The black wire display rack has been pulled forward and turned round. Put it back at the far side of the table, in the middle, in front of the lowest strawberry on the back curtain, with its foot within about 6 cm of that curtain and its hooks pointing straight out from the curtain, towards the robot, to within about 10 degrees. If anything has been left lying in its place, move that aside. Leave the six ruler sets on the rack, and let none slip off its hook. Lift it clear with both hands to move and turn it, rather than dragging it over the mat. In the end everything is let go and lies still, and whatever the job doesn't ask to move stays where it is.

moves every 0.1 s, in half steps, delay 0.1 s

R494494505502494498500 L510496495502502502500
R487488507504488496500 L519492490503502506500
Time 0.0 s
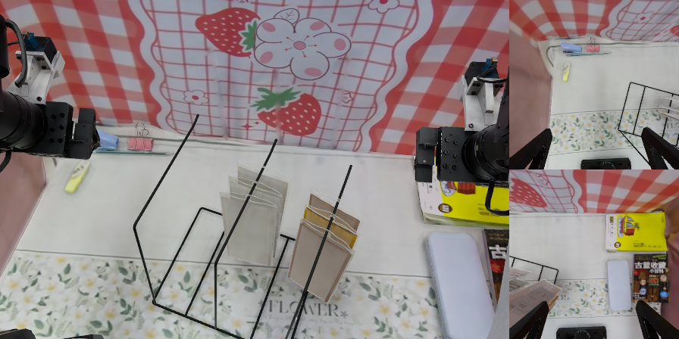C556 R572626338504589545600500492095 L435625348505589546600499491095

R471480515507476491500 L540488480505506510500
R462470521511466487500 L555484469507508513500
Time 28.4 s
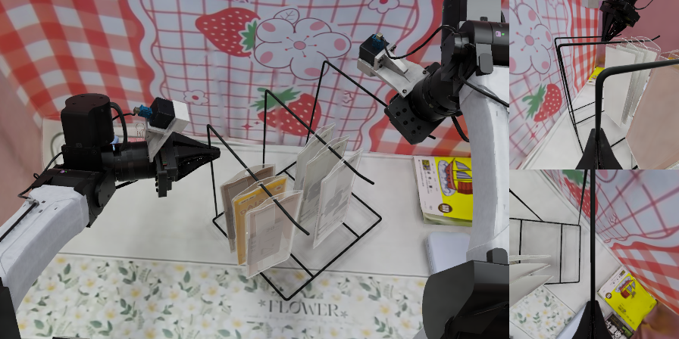C556 R557631362486589542575482564003 L490639354595516525525501403003

R481484445489548517498 L489494583508496501497
R477484446492546519498 L493496583508496499497
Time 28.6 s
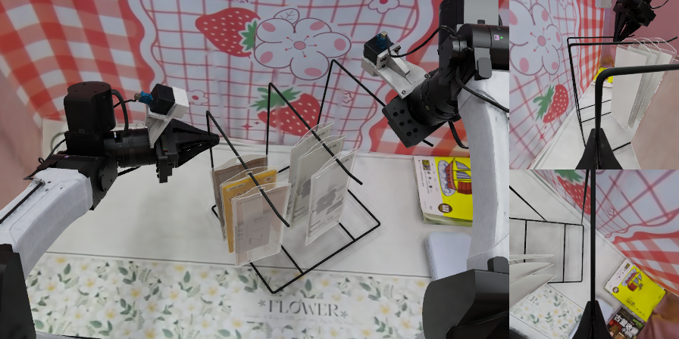C556 R557631360488590541582485555003 L489639361595516526526501404003

R473486448492546519498 L495496583506498499497
R470484452494546521498 L501496580506498499497
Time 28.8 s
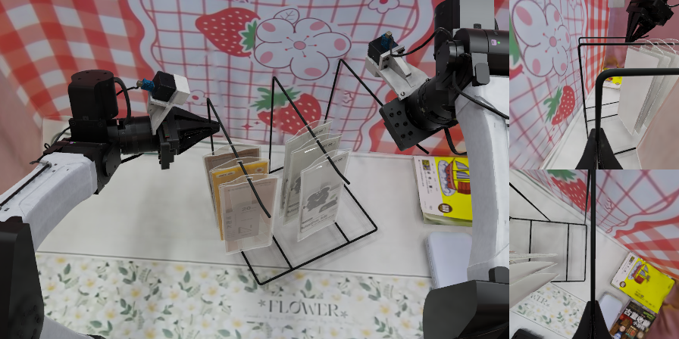C556 R557631357490591541588489546003 L489639367595515526527502404004

R468484457496546520498 L505494580
R462482461498544522498 L511496577504500500497
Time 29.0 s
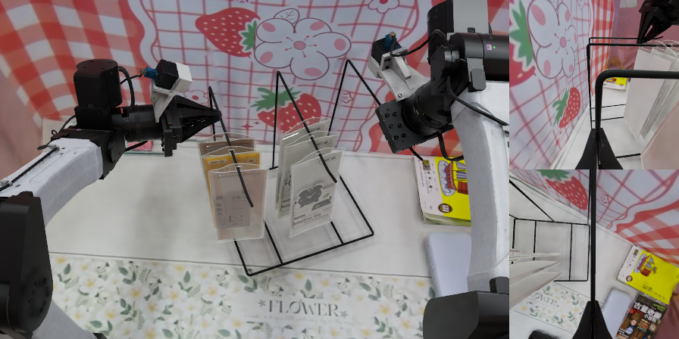C556 R555631355492591540594494533003 L490639375595514526527502404004

R461482465500544522498 L517498577
R462480473502542522498 L518500573502502500497
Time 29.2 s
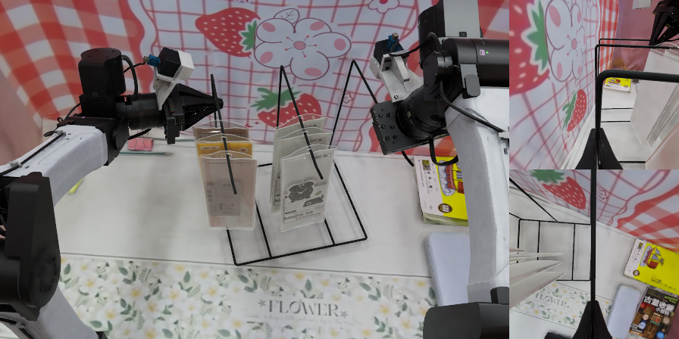C556 R553631354492591540597497525003 L490639380595514526526502404004

R462480477504540520498 L516502571
R464484481506536518498 L517508559
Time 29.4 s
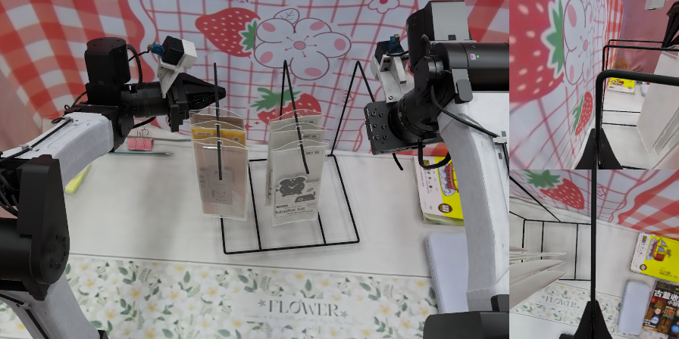C556 R551631353493592540599501515003 L491639386596513526526502403004

R466490483506530518498 L515514551502502502497
R475498484507522513498 L513536529498502502497
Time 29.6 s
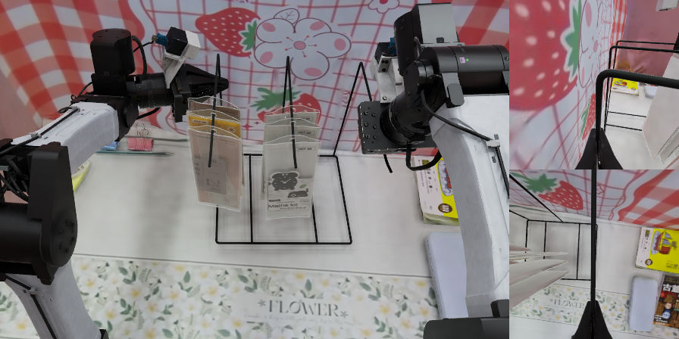C556 R549632352494592539600504506003 L492639391596512526526502403004

R483502489509514511498 L509548513496500502497
R487496491509508507498 L504546502
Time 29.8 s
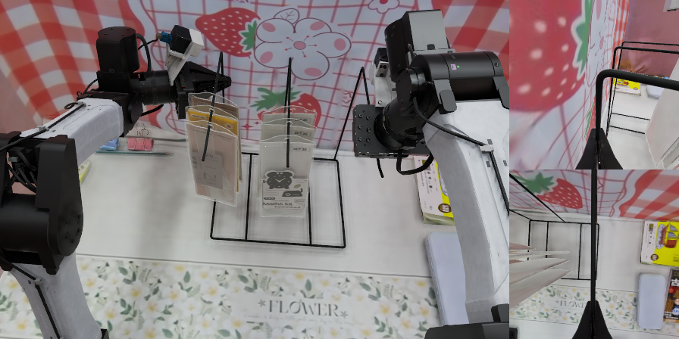C556 R547635351494592539600507499003 L493642394596513525525501403004

R492494495510504505498 L502544498
R492500497510502503498 L502552498494500503497
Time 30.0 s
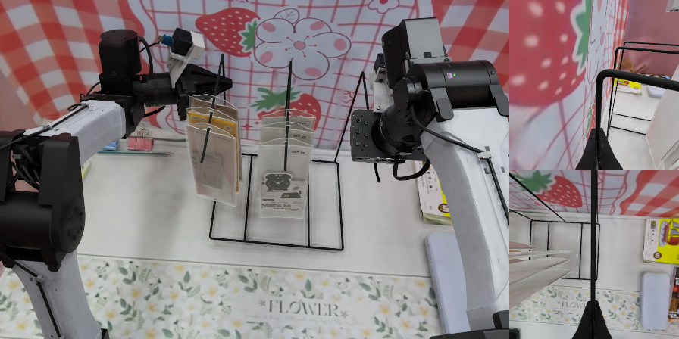C556 R547635351494592540600508498003 L493642394596512525525502403003

R492506499508502503498 L502558498494500505497
R494510501506502503498 L502564498490500505497
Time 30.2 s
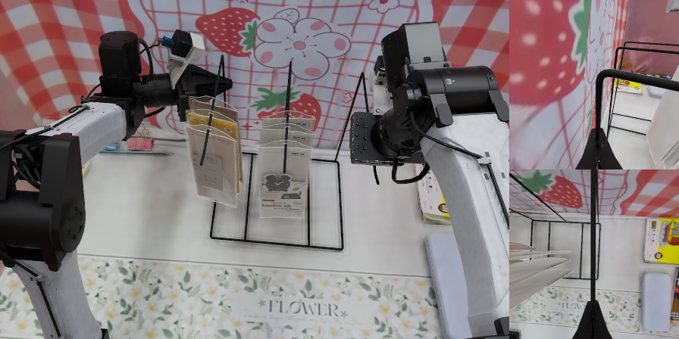C556 R547636351493591541600508498003 L493642394596511525525504403003

R494508501 L500564496488498505497
R496508500 L499566494486498505497
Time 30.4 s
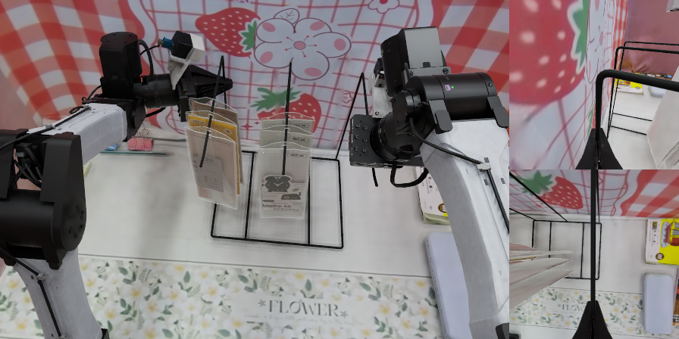C556 R546637351493590542600509498003 L494643394596510525525505403003

R496510500 L499568494484498505497
R496510500 L501566494484500505497
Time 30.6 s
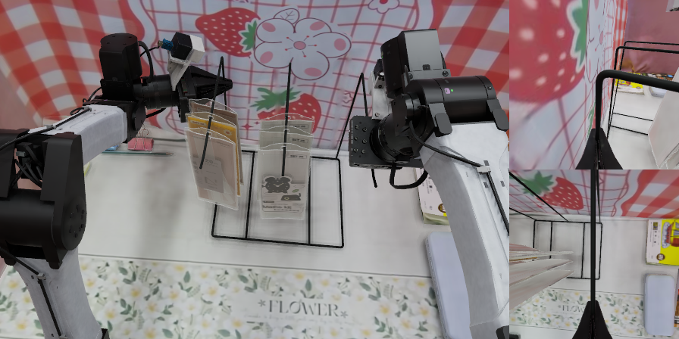C556 R546637351493590543600509498003 L493643394596510525525506403003

R498510500 L501566494484500505497
R498508500500500500539 L501564492484500505537
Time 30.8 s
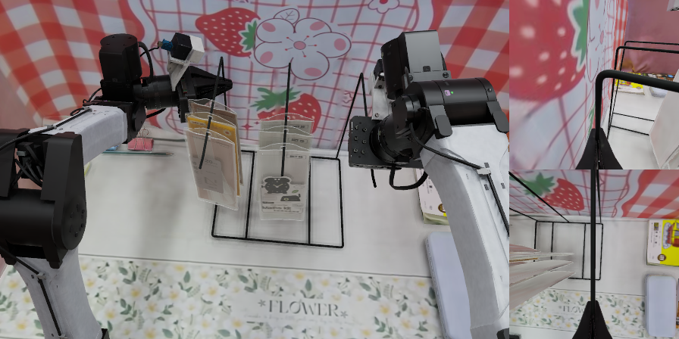C556 R546637351492590543600510498003 L493643394596510526525506403003

R498510498500500498539 L501564492484500505537
R502506500500500498525 L501562490484500505525
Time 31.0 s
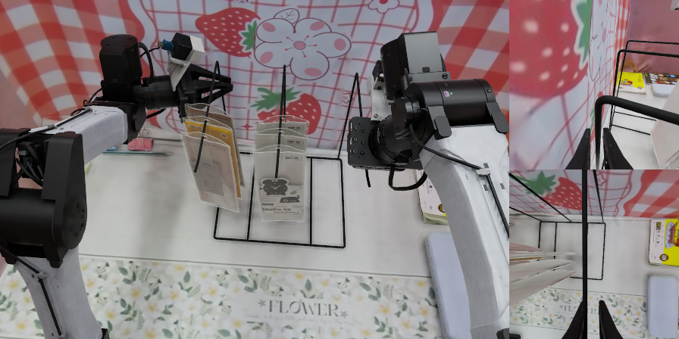C556 R546638350491590542599511498027 L493644395596510527526505404027

R504498504 L503558490486502505500
R505494506 L503556488486502505500
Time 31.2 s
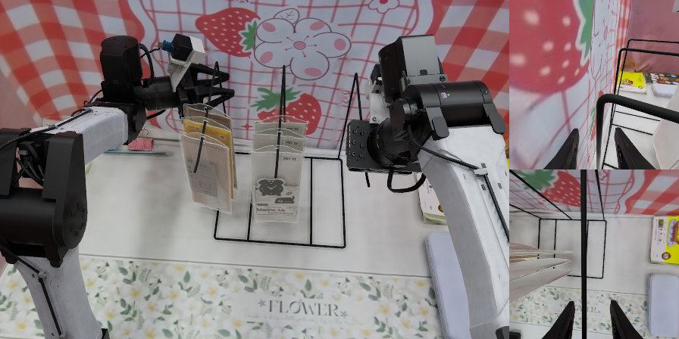C556 R545639350491591541599511499039 L493644395596510527527505404039

R507494505504502496500 L503556488486502505500
R507494505 L501550490488502505500
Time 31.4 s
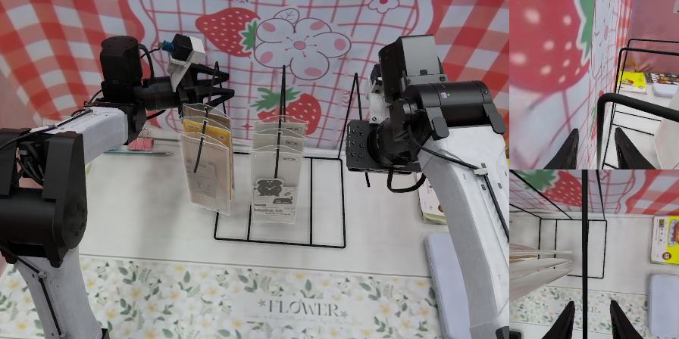C556 R545639350490591541599511499039 L493645395596510528527505404039

R507494505 L499544492488502505500
R507494507 L497540492491500507500
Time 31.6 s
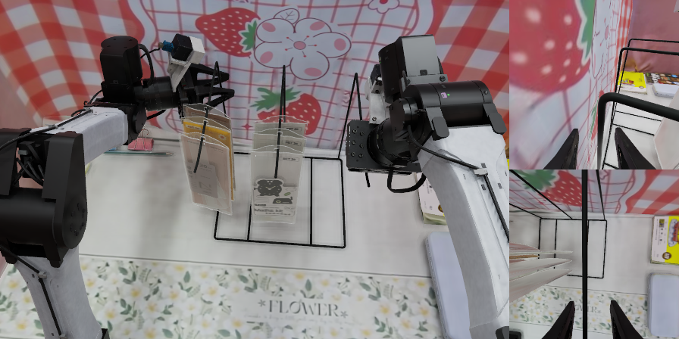C556 R545639350490591541599511499039 L493645395595510528528505404039

R507494507 L497538494491500507500
R507494507 L497538492490502505500
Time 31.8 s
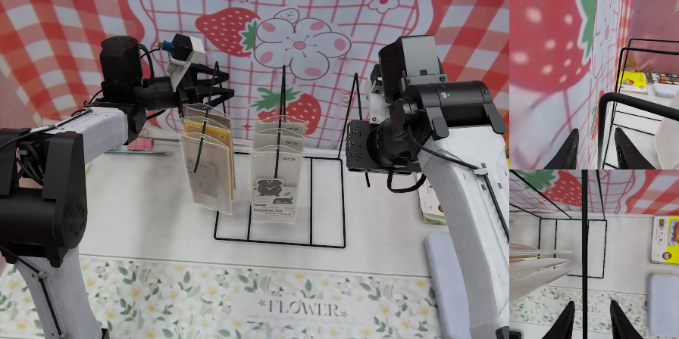C556 R545639350490591541599511499039 L493645395595510528528505404039

R507492507 L499538490490502505500
R507492507 L501536490492504505500
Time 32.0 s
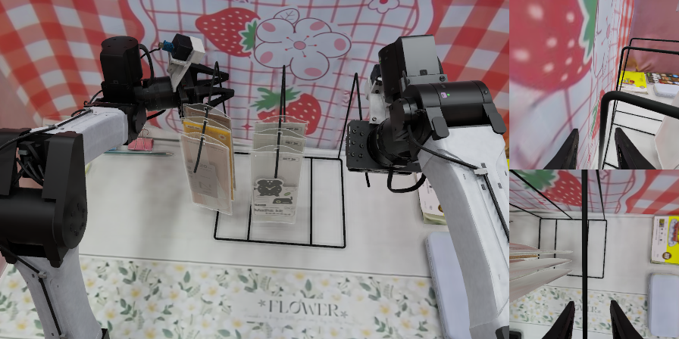C556 R545639350491591541599511499039 L493645396595511529528504404039

R505492508 L501536490492504505500
R505492506 L501536490492504505500
R505492506 L499536490492502505500
R505492506 L501538490492504505500
R505492508 L499536490492504505500
R505492506 L501536490492504505500
R505492506 L501538490492504505500
R505492506 L501536490492504505500
R505492506 L501536490492504505500
R505492506 L501536490492504505500
R505492506 L501536490492504505500
R502482502 L491534485490504505500
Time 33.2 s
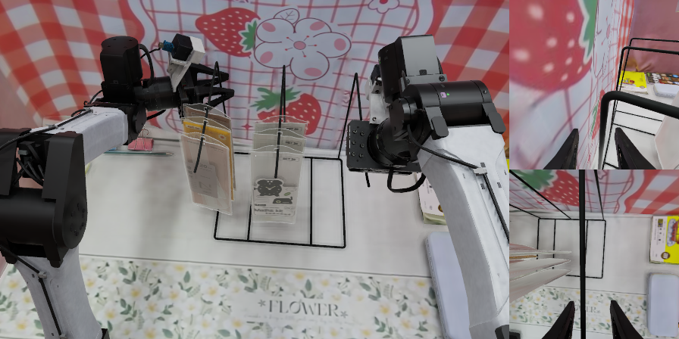C556 R546639350491591541599510498039 L493645396595511529528505404039

R502472500 L480532480490504505500
R503458492 L463524473490504503500
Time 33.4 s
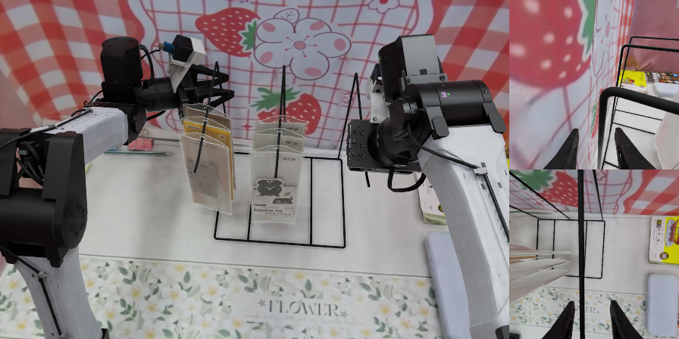C556 R546637350492590543600510498039 L493646395595512528528504404039

R506456481 L445514467490504503500
R508450471494500501500 L425488464496504500500
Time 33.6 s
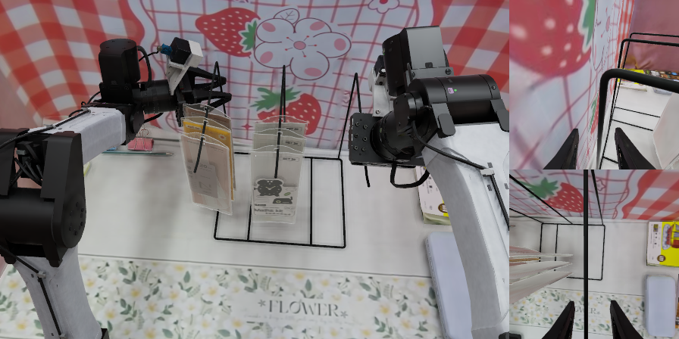C556 R546634350492589545599510499039 L490648395595513528528503404039

R509444463492500501500 L416456461502506500500
R505452463490498501500 L430450458506508499500
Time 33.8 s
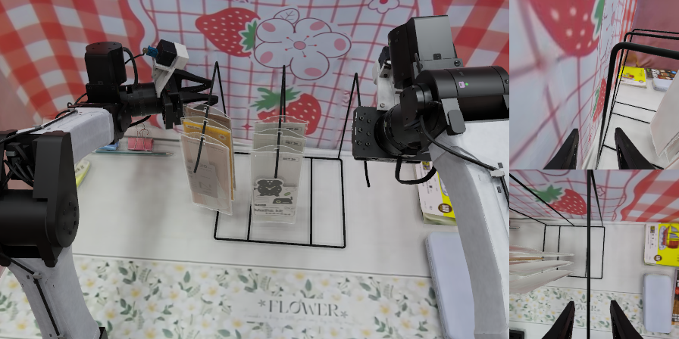C556 R546627349492588546599510499039 L481647394594514530530501405039

R505468463490498501500 L448456460504510500500
R505486467488500501500 L468470461502510498500
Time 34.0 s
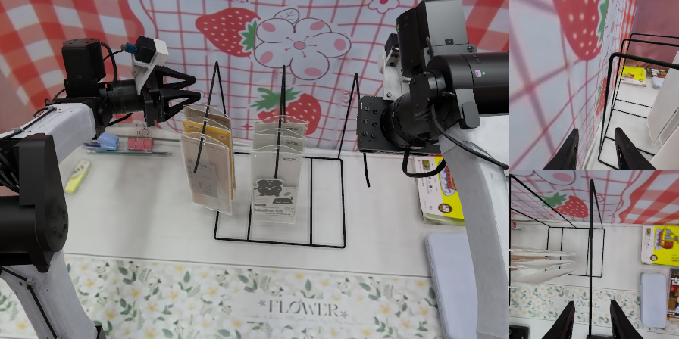C556 R546623348492588546599510499039 L477644394594514531531503405039

R506494473488500501500 L479480464500510498500
R504494480490500501500 L481484466498508498500
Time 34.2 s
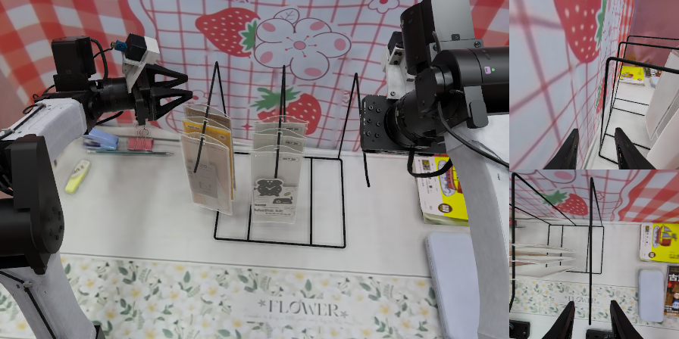C556 R546621346492589545600510499039 L474643392594514530530504405039

R505492484494500501500 L483480469500508498500
R503494486 L486476473502508498500
